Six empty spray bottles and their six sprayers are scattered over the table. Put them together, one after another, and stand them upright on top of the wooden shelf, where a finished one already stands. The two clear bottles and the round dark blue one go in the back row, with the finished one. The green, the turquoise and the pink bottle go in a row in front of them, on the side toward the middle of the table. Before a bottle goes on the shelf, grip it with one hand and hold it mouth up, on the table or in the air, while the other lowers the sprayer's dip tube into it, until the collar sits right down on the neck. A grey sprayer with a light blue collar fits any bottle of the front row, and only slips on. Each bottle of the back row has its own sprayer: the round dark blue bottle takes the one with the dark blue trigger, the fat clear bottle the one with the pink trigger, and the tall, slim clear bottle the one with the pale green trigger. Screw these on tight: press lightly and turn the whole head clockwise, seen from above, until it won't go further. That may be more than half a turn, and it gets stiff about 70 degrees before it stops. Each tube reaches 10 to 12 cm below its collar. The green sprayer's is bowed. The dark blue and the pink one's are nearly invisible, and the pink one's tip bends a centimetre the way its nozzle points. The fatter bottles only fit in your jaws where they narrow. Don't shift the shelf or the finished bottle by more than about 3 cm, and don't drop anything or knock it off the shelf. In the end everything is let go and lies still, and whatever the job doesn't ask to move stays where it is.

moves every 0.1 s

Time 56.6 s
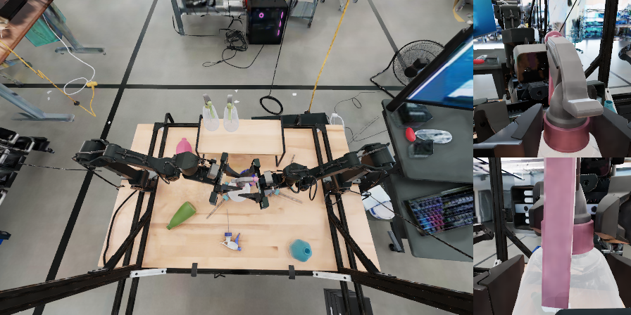C566 R497664291402489482482498598061 L503655291597504478478498402033

R500505499
R500505499
R500505499 L500500500500500500514
R500505499 L500500500500500500514
R500505499 L499500501500500500513
L499507502
L492508504
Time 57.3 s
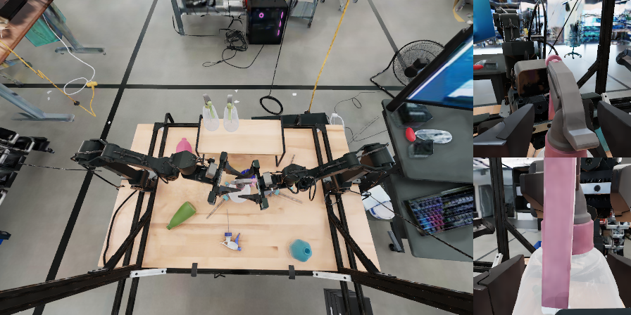C566 R497667291402492482482498598061 L501652291597502477477499403045

L485504504
R500499504500502500490 L479505501503501503500
R501498507500504501490 L476507499505502505500
R504495523500512502490 L481516485513506511506
R506493536500518502490 L488524473520509516506
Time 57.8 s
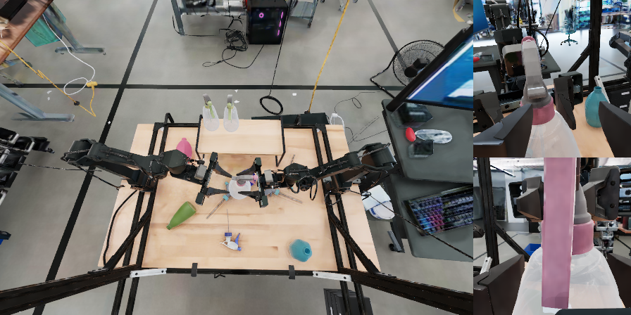C566 R497665296401490492492498600061 L492656287595514472471507405049

R509492553500526502490 L494533459527515522500
R512492563499532503490 L496539452531518525500
R515496568499536502490 L497547451533522527500
R516498569499536501490 L497549454532523526500
R516501569499536500490 L497553459531525526500
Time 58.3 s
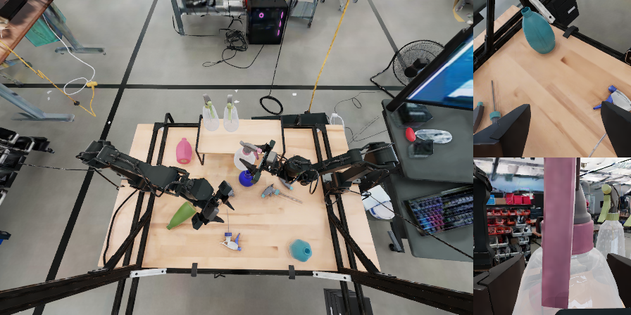C566 R503662328412487546547499588061 L489676264564568464431530434051

R516504568498537499490 L496555462530525527500
R516509567498537498490 L496559470529526528500
R517512566497538498490 L496561476528526528500
R515513555497532498490 L496556486524523526500
R513512544498527499490 L495551493520520523500
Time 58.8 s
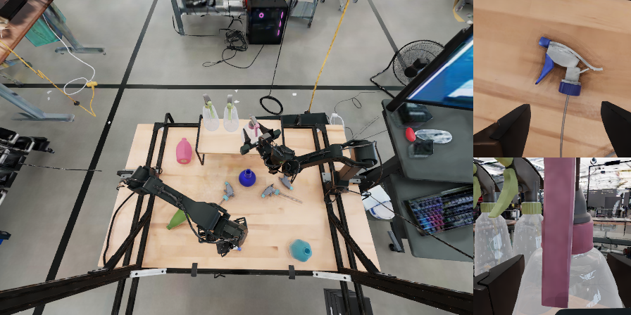C566 R510667359455491589589498545061 L487704252511598485402508482051

R508508527499516499490 L497535499513513516500
R505505515499509499490 L497523501508509510500
R501502505499503499490 L498510502503504505500
R500502502 L499504501
R500501500
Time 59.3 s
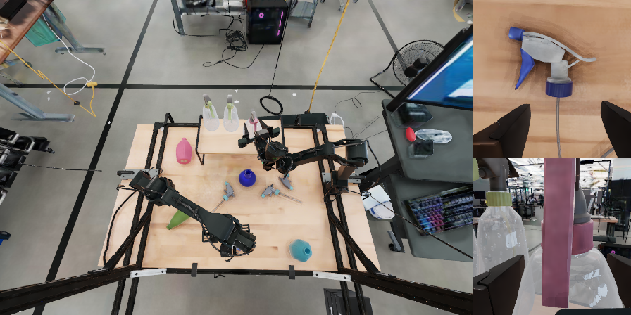C566 R512668365465492594594497534061 L486712253497600494400497493051

hold
L499502501
L499502501
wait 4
R500500503 L500504501
R500499506 L500507501501501500500
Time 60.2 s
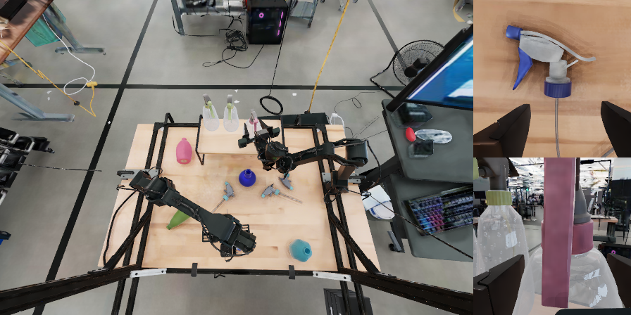C566 R512669366465493593594497535061 L486713253496600494400496493051

R500499513 L501516500501503500500
R500499518 L502523500
R500499522 L501530500500502500500
R500500523499500500490 L500531501
R500501518 L500526500
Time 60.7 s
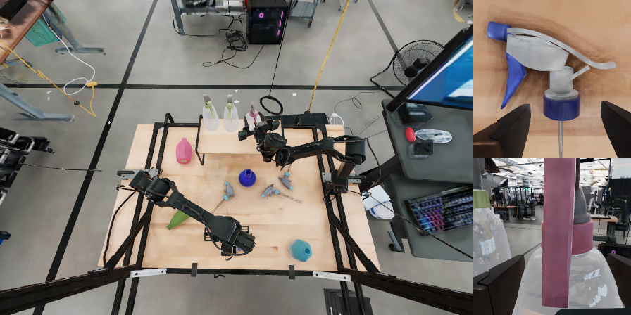C566 R512668375465493594594498534061 L486725253496600495400496496051

R500505512 L500522500
R500506506 L500515500
R500506503 L500508500
R500505500 L500503500500501500460
R500504500 L500501500500501500460
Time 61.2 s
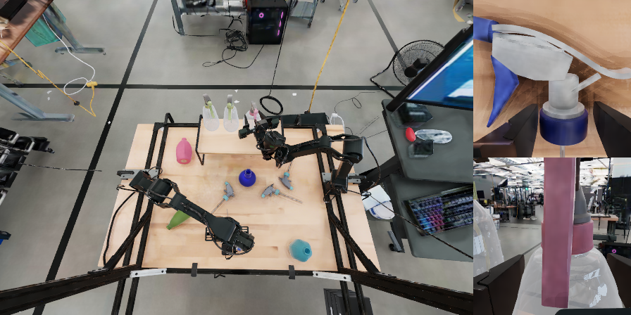C566 R512670378465493594594499535061 L486731253496600495400496497036

R500503500 L500499499500500499462
R500503500 L500499499500500500468
R500503500499501499514 L500500500500500500468
R500503500499501499514 L501500500500500500468
R501502495500500499512 L500499500
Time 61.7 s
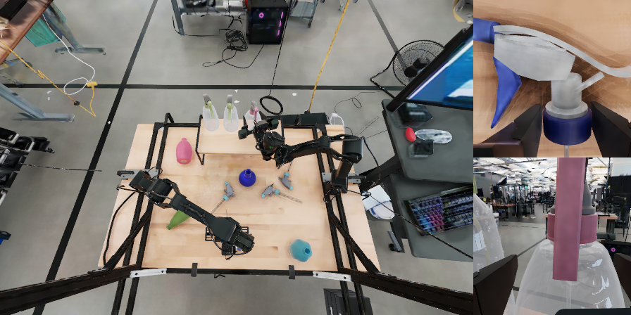C566 R512671377466494594594498534072 L486731253496600495400496497033

R503499491 L500497500
R506499481 L500490500
R509498474 L500483500
R510499465499499500500 L500473500
R511498461 L500468500
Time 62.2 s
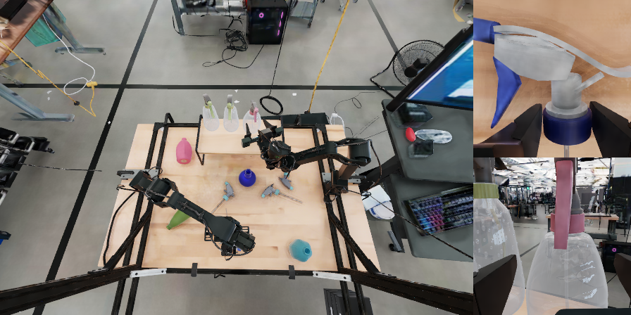C566 R515670365464494593593498536073 L486723253496600496400496497033

R508500454498495502482 L500473500
R507504449497492502482 L500479500
R503512444496488503489 L500489501
R502520441495487503500 L499495501
R501530444495488501500
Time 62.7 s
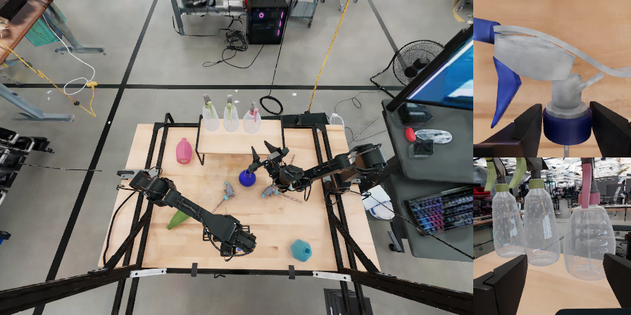C566 R518675337449497586586504551056 L486716253496600496400496497033

R501537447495489499500
R501544452496492497500
R501548455497493496500
R501550459498495496500
R501552462499496496500
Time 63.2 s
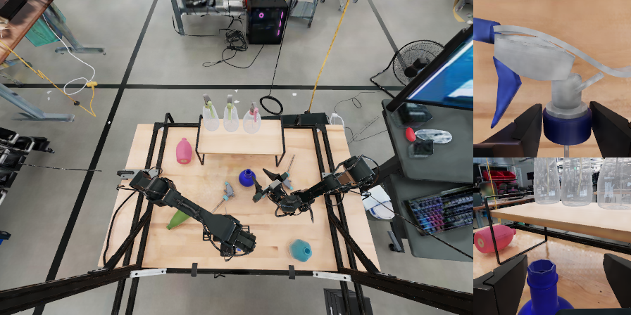C566 R519698314438505578578503562056 L486716253496600495400496497033

R502544470500497496500
R502535477501498497500
R501522487
R500511494
R500503498
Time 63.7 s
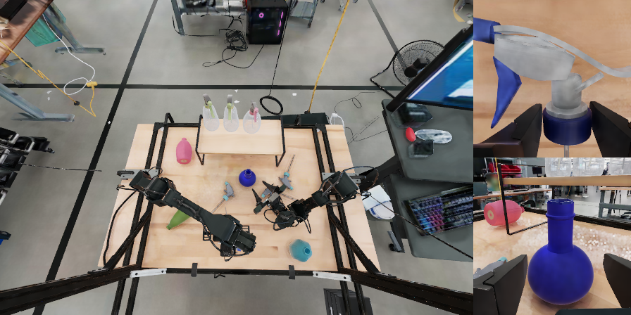C566 R520711306436506577577499564056 L486716253496600495400496497033

hold
hold
hold
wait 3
R497500503 L502493499500499495490
R495500506 L504486500500497490490
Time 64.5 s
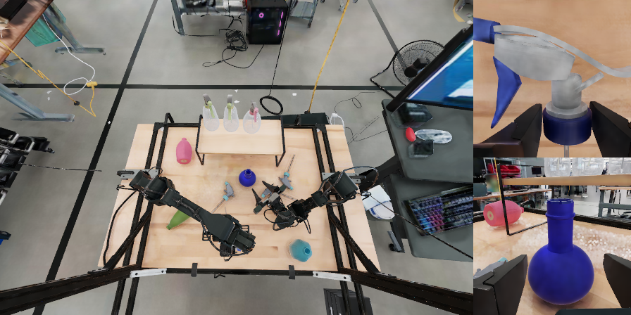C566 R520711306436506577577500564056 L486715253497600495400497497033

R489501513 L508469501498493479490
R485501518 L510456504498489471490
R481501523 L511443510494483464490
R480500524 L511436516491480461490
R482501522 L510435524487477461490
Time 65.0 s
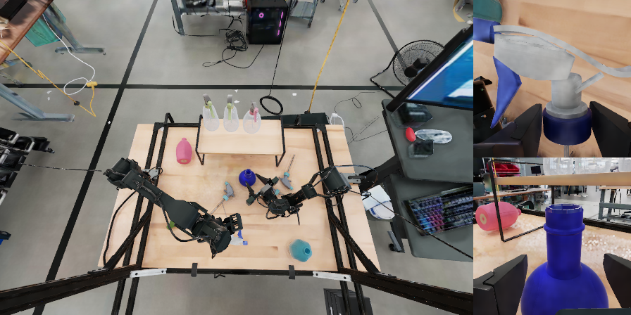C566 R512711317436506577577500564056 L492690257554584495419551471033

R485501519 L510436529484475463490
R490501512 L509439532481475465490
R494501508 L509439534480474466490
R497501504 L508441536478474467490
R498500501 L507441538476475467490
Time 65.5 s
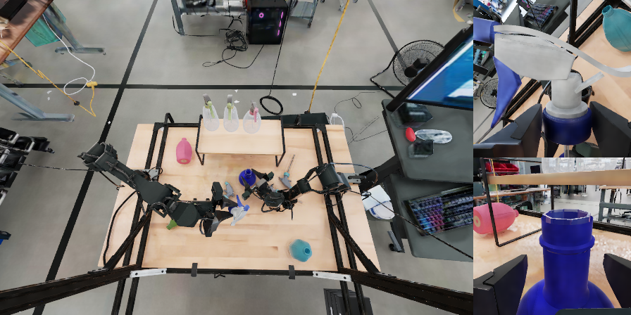C566 R508712322436506577577500564056 L498659273593537510482566427033

R500501500501499500460 L506442538474476468490
R500501500501499500460 L506444537474477469490
R500500500500500500460 L505445534473478469490
R500501500500500499471 L504448532472480469490
R500501500500500500471 L502458525476484474490
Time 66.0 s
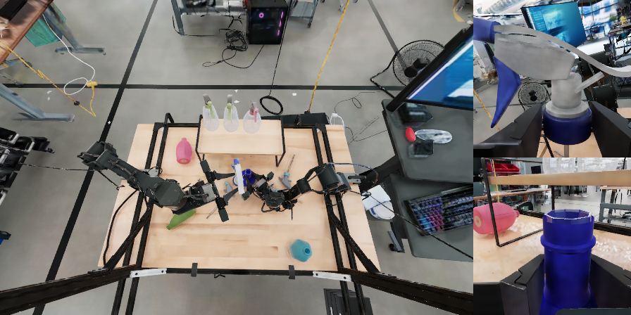C566 R508712322436506577577500564029 L501633288593498537537527411033

R500500499500500500471 L501468520480488479490
R500496500 L501481511489493488490
R500492500 L500491505495497494490
R500484501 L500497502498499498490
R501478500
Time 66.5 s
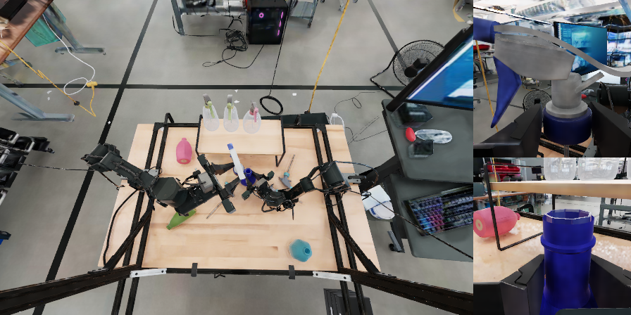C566 R507708321436506577577499564029 L502624294586486550550501414033

R501479500
R501483500
R500490501
R500496501
hold
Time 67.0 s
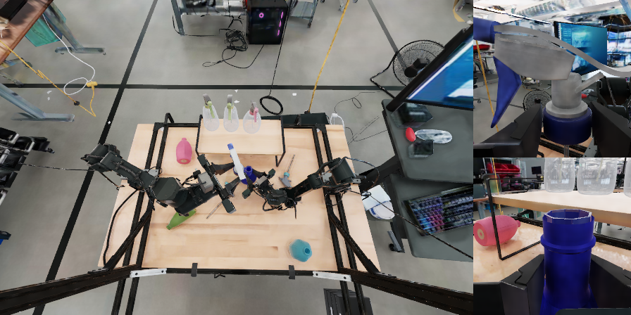C566 R507702321436506577577499564029 L502624294586487550550501414033

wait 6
R498495494501498500490 L501504500
R496491489501496500490 L501508500
R490480477500491500490 L501519500
R486472467500488500490 L501525500500501500490
R483463458501486501490 L501526501
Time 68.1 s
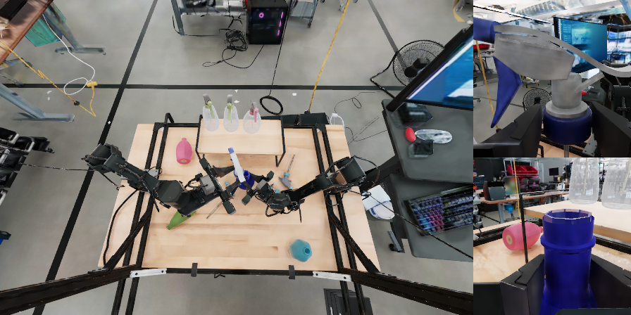C566 R503693311427506568568500573029 L502631294586487549550501413033

R482460453501485501490 L500523501500502500490
R485462458501486501490 L500515501
R488468464501488500490 L500508500
R493480477501493500490 L500502500
R496488487500496500490
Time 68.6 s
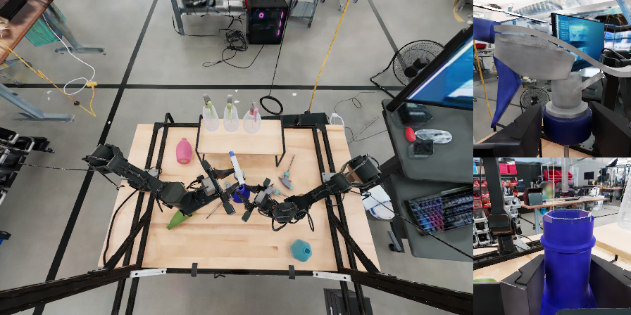C566 R497678293415504553553499585029 L502636294587486548549501413033

R498496495
R499499498
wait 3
L500501500
L500502500
R500500500500500499490 L500506500
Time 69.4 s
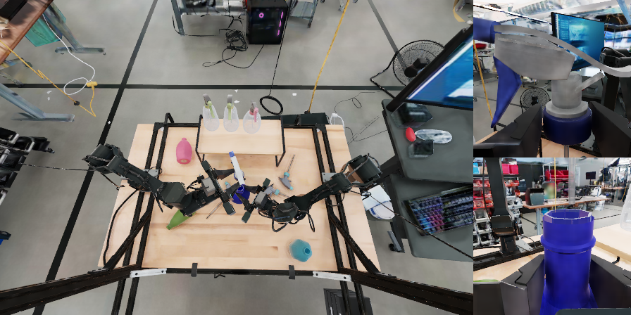C566 R497678293415504552552499585029 L502637294587487548549501413033

R500501501499500498490 L500507500
R500499501 L500509499
R501496500 L500510499
R500493500 L501512498
R500490501 L502511498
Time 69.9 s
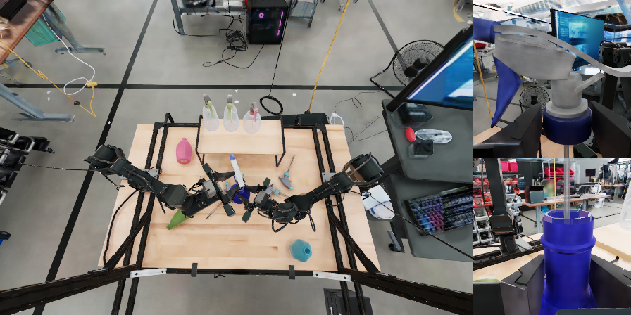C566 R497676293415506552552500585029 L502642293587487548548501413033

R500487501 L502512498
R501485501 L502511498
R500485500 L502511498
R500485500 L502511499
R500486500 L501511499
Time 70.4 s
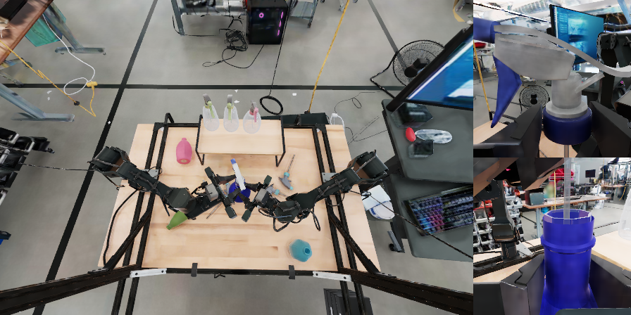C566 R497669293415506552552500585029 L503648293587487548548501413033

R501486500 L501511499
R501490501 L501512500
R500493501 L500512500
R500497500 L500510500
L500507499
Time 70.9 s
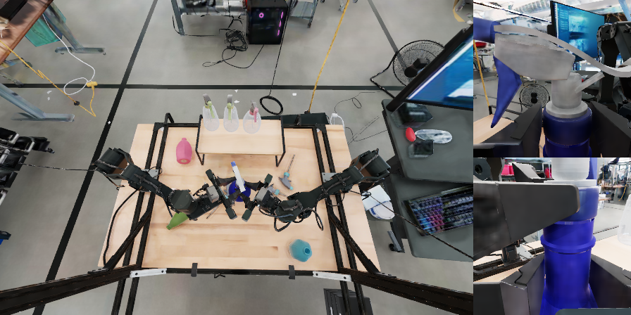C566 R497666293415506552552500585029 L503653293587486548549500413033

L500505500
L500502500
hold
hold
hold
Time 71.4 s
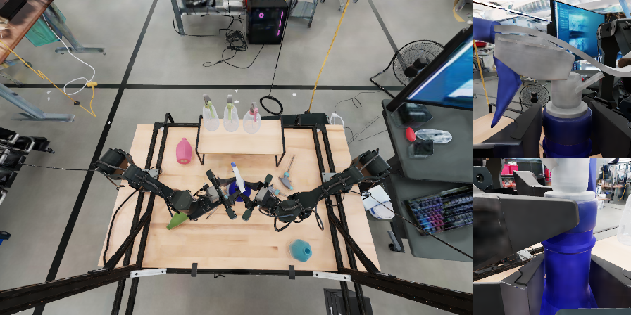C566 R497666293415506552552499585029 L503654293587487548549500413033

hold
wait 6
R500500500501500500490 L500499500
R500499499502500501490 L500498500
R501498499503500503490 L500496501
R502499498504500503490 L500495500499500501490
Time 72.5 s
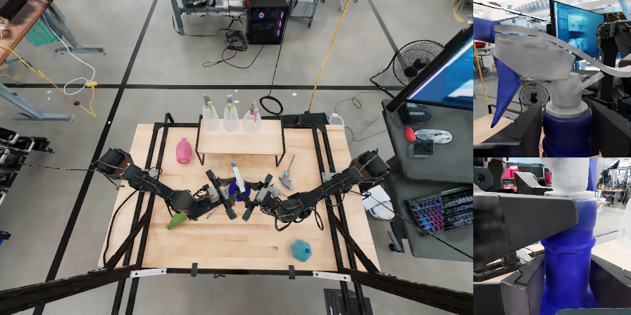C566 R497665293415503552552499585029 L503653292587487548548501412033

R502499499503501503490 L500499500
R502500499503500502490 L499502501
L499507501
L500511501
L499511501
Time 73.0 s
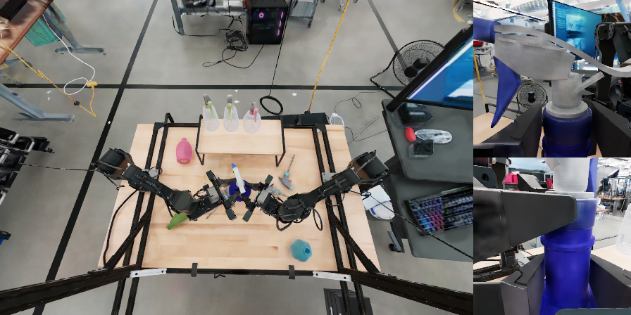C566 R497666292414500552552495586029 L503654292587486547547499412033

R501498500 L499510501
R501497500499499501490 L499508501501501501490
R501497501500497501490 L500506501501502501490
R500496500500493501490 L500506501501506501490
R500495499500490502490 L500504500501509501490
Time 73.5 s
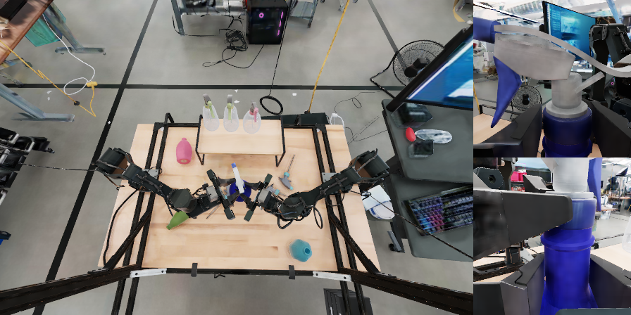C566 R497667292411501546546495589029 L503655292590485541542499409033

R501495499500488502490 L499504500501512501490
R501495499500487501490 L500505500501513502490
R500496498500486501490 L500505499501514501490
R501495498500485502490 L500504498500514501490
R500495498500485502490 L500505499501514502490
